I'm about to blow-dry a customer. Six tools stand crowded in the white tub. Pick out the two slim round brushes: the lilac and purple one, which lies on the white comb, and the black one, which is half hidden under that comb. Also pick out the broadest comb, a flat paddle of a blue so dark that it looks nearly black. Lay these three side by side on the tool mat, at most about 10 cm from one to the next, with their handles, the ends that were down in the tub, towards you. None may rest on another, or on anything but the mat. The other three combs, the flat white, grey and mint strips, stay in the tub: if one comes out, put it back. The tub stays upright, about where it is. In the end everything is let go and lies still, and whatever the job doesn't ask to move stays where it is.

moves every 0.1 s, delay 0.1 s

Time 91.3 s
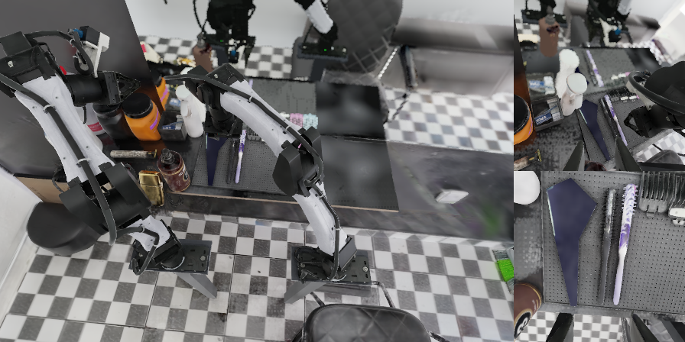C561 R482673375500599516600500499041 L432619373556549567583463458023

R498503497
R498503498
R498503498
R499503499
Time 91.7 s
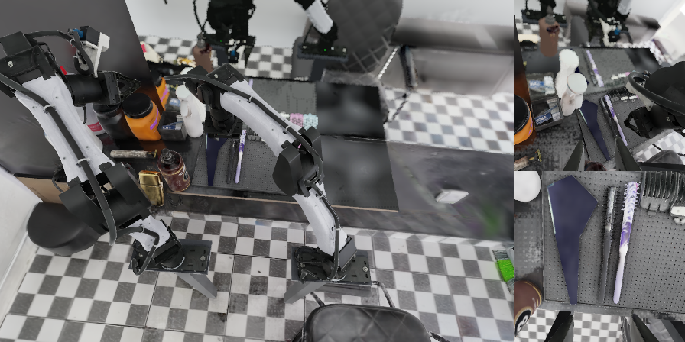C561 R481673374500599515600500500041 L432619373556549567583463458023

R500502500
R500503500
R500502500
R500502500
R500502500
R500502500
R500502500
R500502500
R500502500
R500502500
R500502500
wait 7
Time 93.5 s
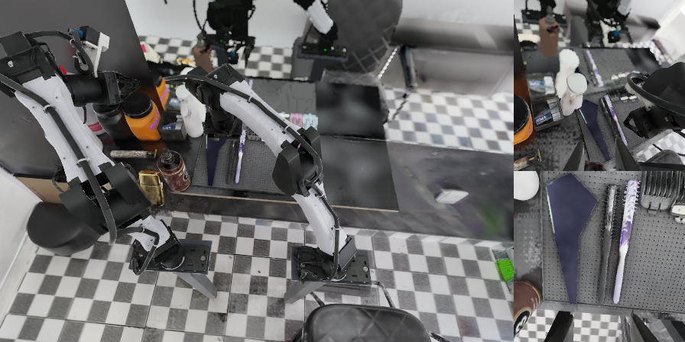C561 R481674374500599514600500500041 L432619373556549567583463458023

hold
hold
hold
hold
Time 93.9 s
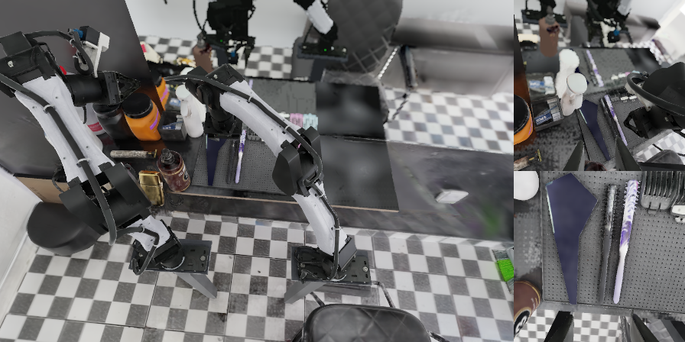C561 R481674374500599514600500500041 L432619373556549567583463458023

done
